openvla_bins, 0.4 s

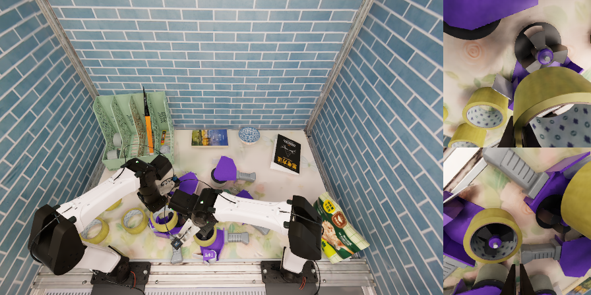R -88 276 745, -19 49 85, -75 -63 20, 5. L -248 232 786, -3 67 74, 73 52 -45, 8. Camera 880, 1 -64 -77

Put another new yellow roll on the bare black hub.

128 128 128 128 128 128 11 126 128 128 128 128 127 1
